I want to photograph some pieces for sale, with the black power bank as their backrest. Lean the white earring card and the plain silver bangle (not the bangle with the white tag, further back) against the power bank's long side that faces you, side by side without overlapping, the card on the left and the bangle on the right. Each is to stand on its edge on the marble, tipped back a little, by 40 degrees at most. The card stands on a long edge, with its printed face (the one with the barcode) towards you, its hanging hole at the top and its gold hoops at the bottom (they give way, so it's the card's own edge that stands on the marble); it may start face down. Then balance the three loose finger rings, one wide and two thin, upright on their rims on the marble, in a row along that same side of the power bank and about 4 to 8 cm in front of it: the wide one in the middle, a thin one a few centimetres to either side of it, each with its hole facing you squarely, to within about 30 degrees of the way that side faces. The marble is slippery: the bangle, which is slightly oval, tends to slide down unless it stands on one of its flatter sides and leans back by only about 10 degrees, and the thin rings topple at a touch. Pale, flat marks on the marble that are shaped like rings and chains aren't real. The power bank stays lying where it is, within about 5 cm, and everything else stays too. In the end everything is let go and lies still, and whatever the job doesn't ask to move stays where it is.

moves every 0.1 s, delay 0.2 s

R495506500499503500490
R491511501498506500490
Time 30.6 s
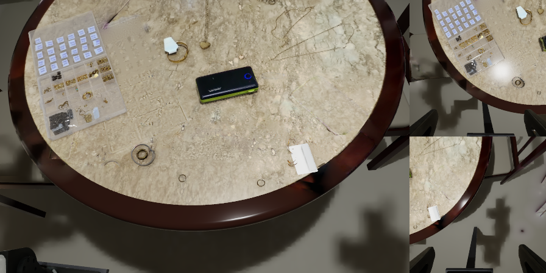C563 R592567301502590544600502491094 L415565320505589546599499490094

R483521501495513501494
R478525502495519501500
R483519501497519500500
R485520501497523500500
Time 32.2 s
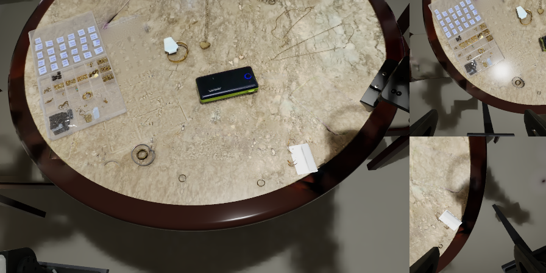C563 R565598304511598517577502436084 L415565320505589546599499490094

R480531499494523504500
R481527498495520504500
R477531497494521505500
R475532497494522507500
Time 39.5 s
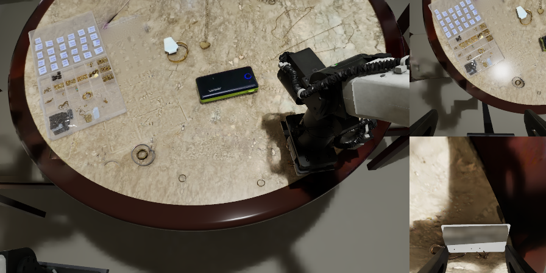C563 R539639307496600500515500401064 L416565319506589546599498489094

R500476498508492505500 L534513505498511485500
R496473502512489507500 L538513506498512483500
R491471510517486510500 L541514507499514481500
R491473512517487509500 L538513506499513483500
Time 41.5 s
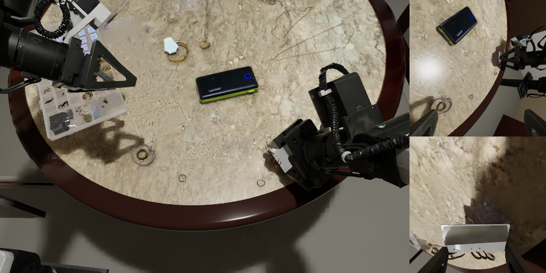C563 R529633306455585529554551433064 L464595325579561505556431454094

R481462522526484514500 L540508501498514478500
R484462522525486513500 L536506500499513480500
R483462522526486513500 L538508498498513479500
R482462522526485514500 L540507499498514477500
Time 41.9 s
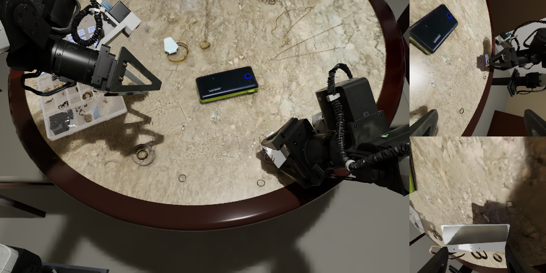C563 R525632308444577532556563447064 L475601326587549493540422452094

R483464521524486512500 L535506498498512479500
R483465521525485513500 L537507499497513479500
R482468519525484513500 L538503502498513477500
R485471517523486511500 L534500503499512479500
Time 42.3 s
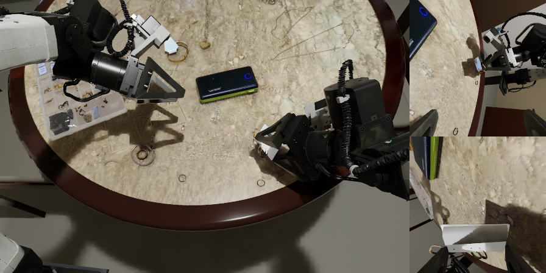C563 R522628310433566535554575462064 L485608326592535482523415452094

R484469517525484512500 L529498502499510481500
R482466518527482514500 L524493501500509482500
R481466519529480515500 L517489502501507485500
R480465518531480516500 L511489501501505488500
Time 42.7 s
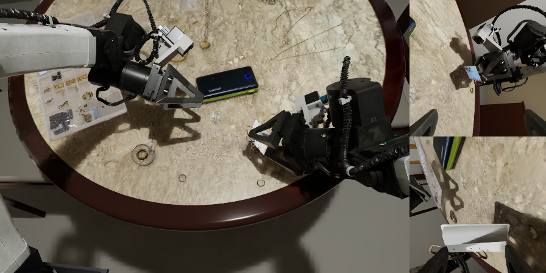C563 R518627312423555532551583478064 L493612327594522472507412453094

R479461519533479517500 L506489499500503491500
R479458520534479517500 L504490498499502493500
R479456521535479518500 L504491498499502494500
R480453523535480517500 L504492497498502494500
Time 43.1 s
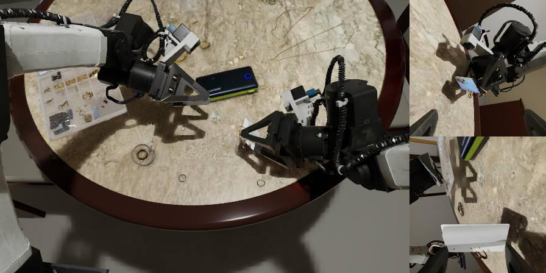C563 R513628313412541525542591498064 L495612328594518470501413451094

R484453521532484515500 L503493497498502495500
R487455518529486513500 L503496498499501497500
R489459516527487512500 L502498499
R490463517526488511500
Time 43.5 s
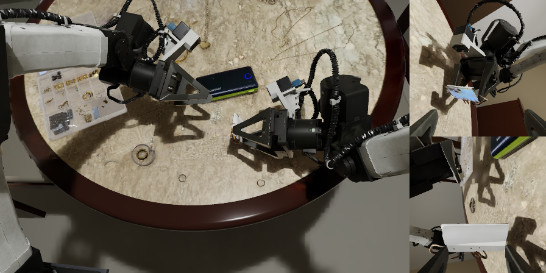C563 R509624316405527517530594518064 L496610327594513469496412452094

R491466516524489510500
R492466515524489510500
R493467514523490510500 L499502499
R495469513521492508500 L499502499
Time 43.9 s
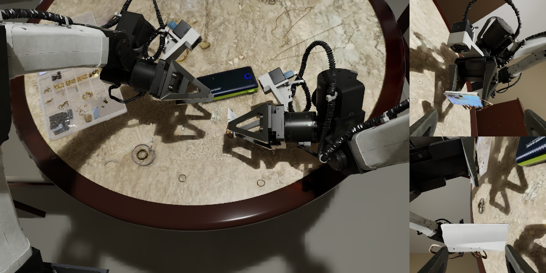C563 R506622317402518510521593530064 L497609328594512469495413451094

R497471511518495507500 L499502499
R499472510516497505500 L499502499
R499474511515497505500 L499502499
R499476511513498504500 L499502499
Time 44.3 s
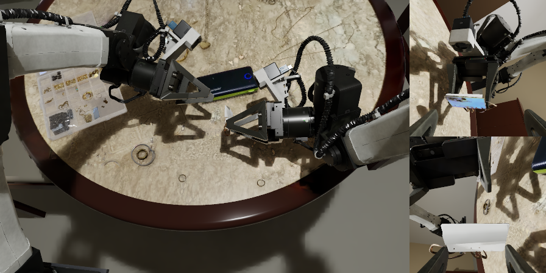C563 R505620318401514506515592537064 L497609328594512469495413452094

R499476511513498504500
R500480510511499503500
R501486506508499502500
R501491502505500501500
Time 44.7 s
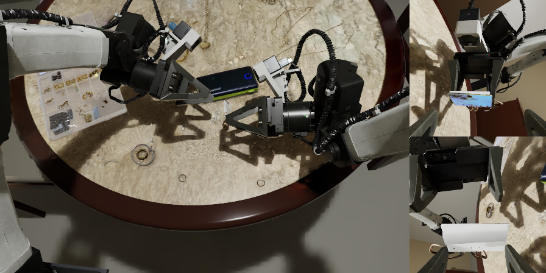C563 R504616320401511506512589544064 L497610328594512469495412452094

R500494501
R500495501
R500496500
R500496500
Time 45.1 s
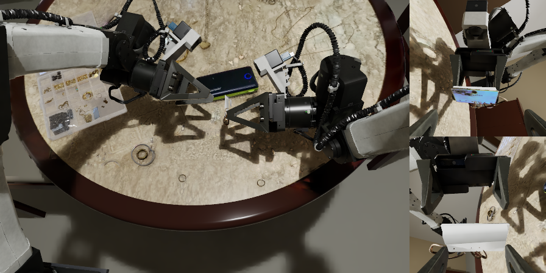C563 R504615321401510506511588547064 L497610327594512469495412452094

R500496500 L506501503500500499500
R500496500 L512502505
R500497500 L515503504
R500498500 L516502503501501498500
L514501502
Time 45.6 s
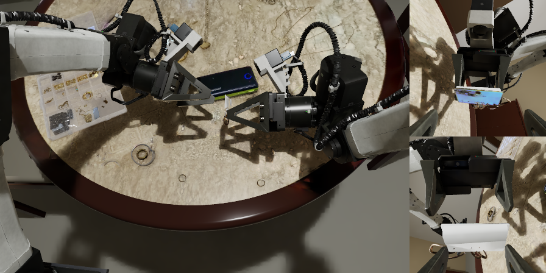C563 R504614321401509506511587548064 L498611327594512469496411454094

L512500503
L511499503
L511497503502500499500
L511496503
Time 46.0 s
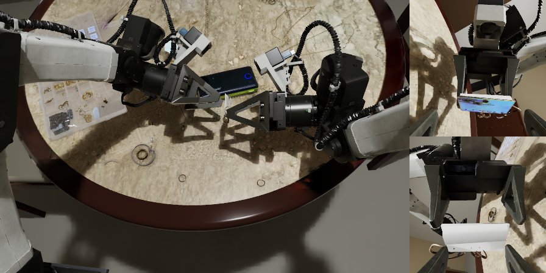C563 R504614321401509506511587548064 L501613327594511468495411455094

L511497502
L510498502
L510498502
L509497503502499499500
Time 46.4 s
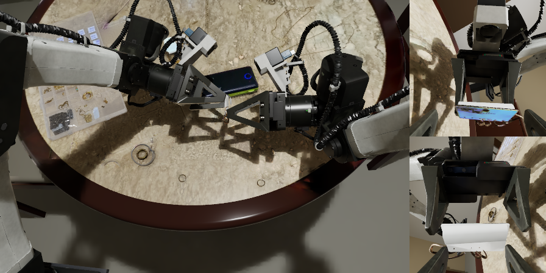C563 R504614321401509506511587548064 L504613326594510467494410456094

L508498502
L506498503503499499495
L505497504503499499495
L504497504504499500494
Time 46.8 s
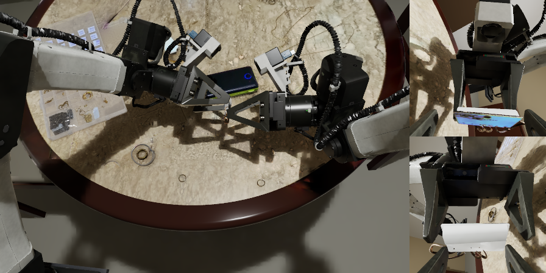C563 R504614321401509506511587548064 L505613326594510467494410457092

L503498504503499500495
L503498503503500500500
L503498503503500500500
L503498503503500500500
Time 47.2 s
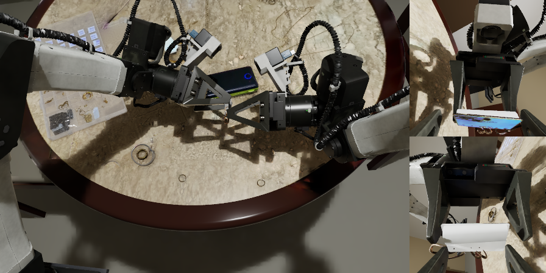C563 R504614321401509506511587548064 L506613326594510467494410456085

L503497503
L502497503502500500495
L501499502501500500495
L500500500500500500494
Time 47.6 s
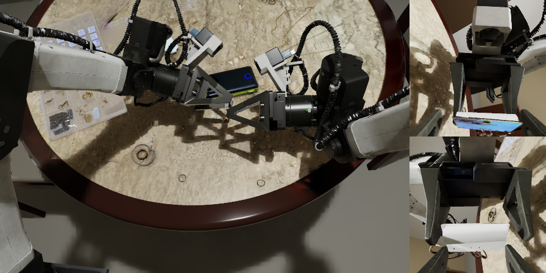C563 R504614321401509506511587548064 L506612326594511467494411454083

L500501500500500500494
L500501500499500500494
L500501500499500500494
L500501500499500500494
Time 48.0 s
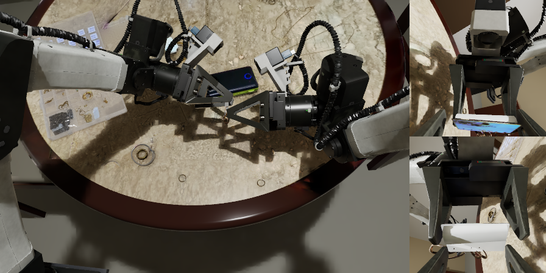C563 R504614321401509506511587548064 L506612327594511467494412454074

L500501500499500500494
L500500500500500500494
L500500500500500500494
R499498499 L500501500500500500494
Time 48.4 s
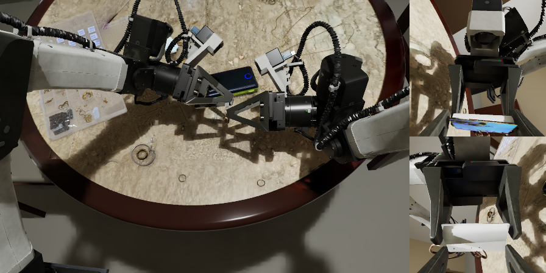C563 R504615321401510507512588546064 L506612327594511467494412454066

R499498499 L500501500500500500494
R499498499 L500501500500500500495
R500498499 L500501500500499500495
R500498499 L500501500500500500507
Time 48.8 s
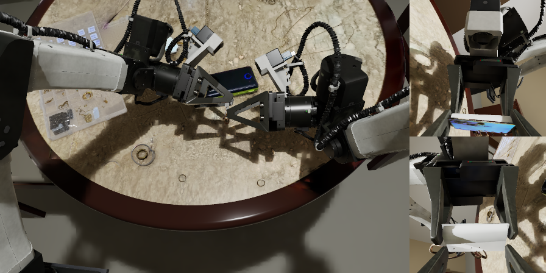C563 R505615321401510507512588546064 L506612327594511467494412454064

R499498499
R499498499
R500498499
R500498499
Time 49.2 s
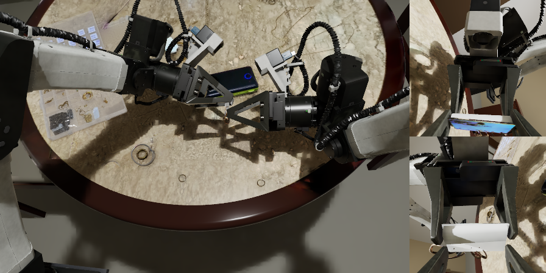C563 R505615321401510507512588546064 L506612327594510467494411454064

R500498499
R499498499
R499498499
R500498499501499501526
R500498500501499501526
R500500501500500500514
R500503502498501499500
R500504503497502499500
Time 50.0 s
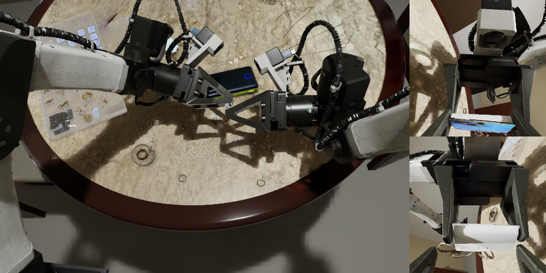C563 R504613320400508505509586550089 L506613327594511467494411454064

R500504503497502499500
R500504503497502499500
R500504503498502499500
R500504503498502499500
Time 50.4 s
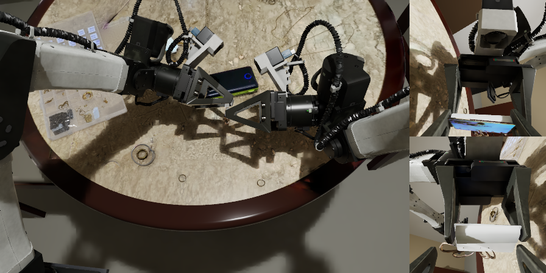C563 R504613320400508505509587549089 L506613327594511467494412454064

R500504503498502499500
R501503503
R501503503
R500502502
hold
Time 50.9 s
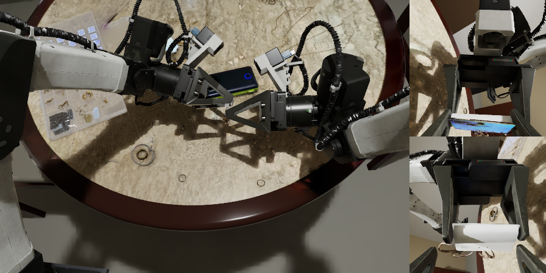C563 R504613320401509505510587548089 L506613327594511467494412454064

hold
hold
hold
hold
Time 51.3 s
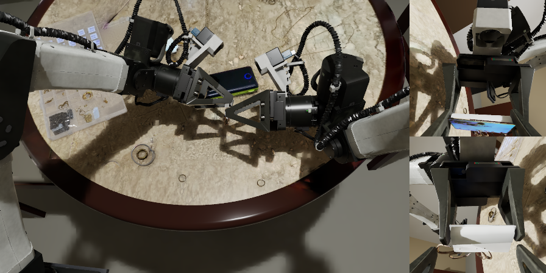C563 R504614321401509506511587548089 L506613327594511467494411454064

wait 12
R503501499 L496499501
R507501499 L492499501
R514501497 L486498503
R522500496 L482497504
R527500492 L481497507503493503500
R529500487 L482500506503487507500
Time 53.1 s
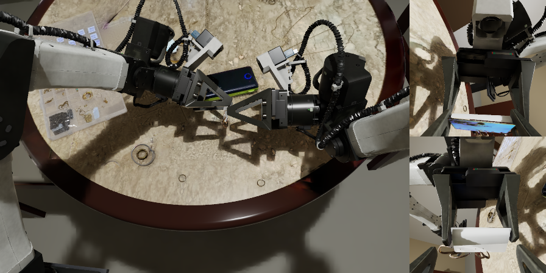C563 R507614322401509508512587547089 L505613326593512466495412453064

R529498481500500493500 L487501504504484510500
R529494478501504487500 L494496511508482511500
R530492475501506482500 L497495517511481511500
R532500475499509479500 L497498516510480511500
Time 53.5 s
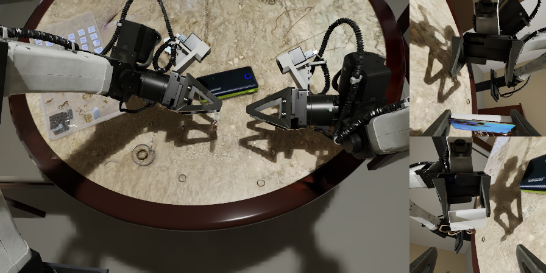C563 R516614322402514512518587545089 L500614325595521477508412452064

R533513475495511477500 L497501516509479512500
R534519474492513476500 L498502515509479512500
R535519473492513476500 L500501514509480512500
R535515473494513476500 L499500515510480511500
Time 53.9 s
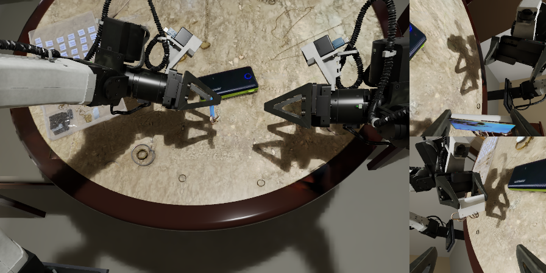C563 R525609319408532524540580545089 L499614328594535495528418449064

R535514475494513476500 L498499516510479511500
R535514475494513476500 L497499516510479511500
R536514475494513476500 L497498516510478511500
R537514475494513476500 L496498517510478511500
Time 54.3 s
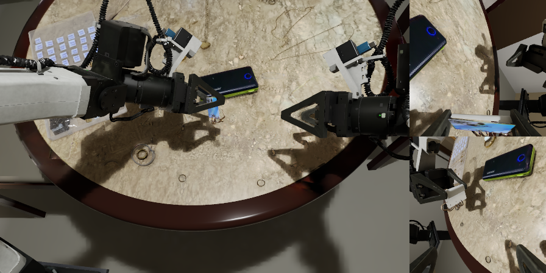C563 R535609315422552535562570536089 L499615329588547512546427449064

R537514475494513476500 L495499517510477511500
R537514475494513475500 L494499518510477511500
R537514476494514475500 L492499517510477511500
R538512476495514475500 L491499517510477511500
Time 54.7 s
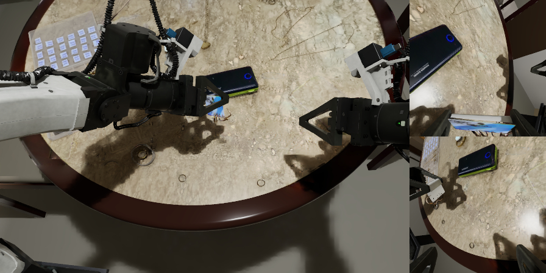C563 R545609312441568544580554525089 L499615330578556529562438452064

R538511477495514476500 L490499516510476511500
R538510477495514476500 L489500515509476511500
R536510477495514476500 L488501515509476512500
R536509478495514476500 L487499516509475512500
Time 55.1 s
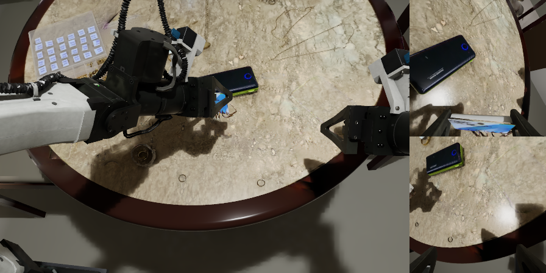C563 R556610308464579549593535511089 L500615332565561546576450458064

R536507479495515476500 L488497518509475511500
R537507479496515476500 L489494519510475510500
R531505482497513480500 L490492521511475510500
R527503485498511484500 L490496520510475511500
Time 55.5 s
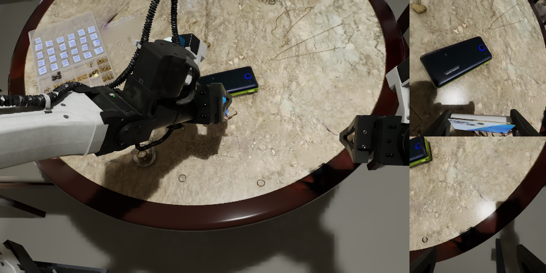C563 R564611304488586550599514499089 L498617333548565559588464469064

R519503487498508489500 L489502519509474512500
R512504489498505493500 L488505518509474513500
R507503490499503496500 L486506516509474513500
R505502491499502497500 L486504516510475513500
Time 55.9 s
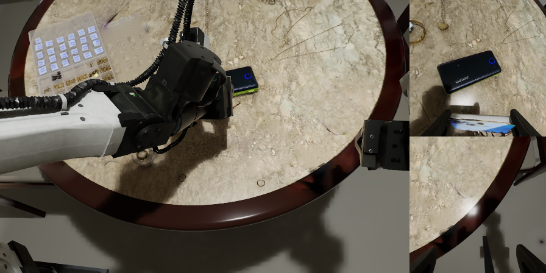C563 R570611302502587549600502491089 L498615336529564571596476482064

R504502492 L486503515510475513500
R503502492 L486503514510475513500
R502503493 L485503513510475513500
R501504494 L484503511510476513500
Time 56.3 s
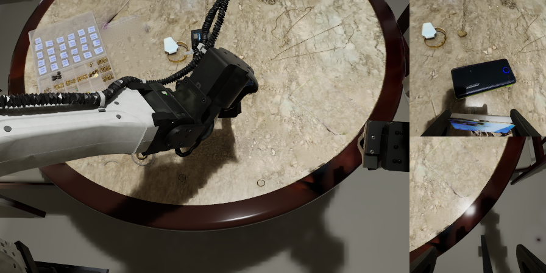C563 R570611302504587549599501490089 L498616338509562578599489498064

R501505495 L485512510510479510500
R501503498 L487520508509483507500
L488519506508487505500
L490517505507490504500
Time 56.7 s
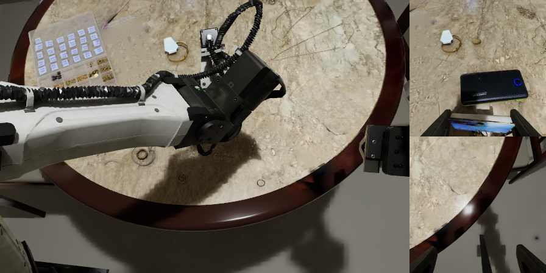C563 R571612300506588548599500489089 L497618341491557582599497513064

L492513505506492502500
L494514504506493502500
L495513504506494501500
L495513504506495501500
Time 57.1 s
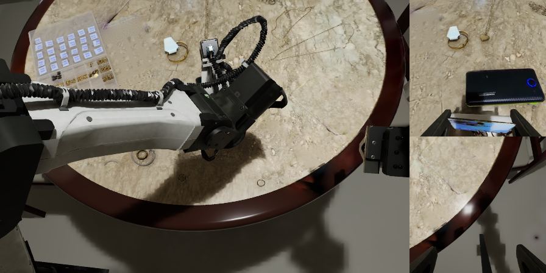C563 R571612300506588548599500489089 L496622341486556581599501516064

L495512504506495501500
L493515503505495501500
L493515502505495502500
L492516501504495503500
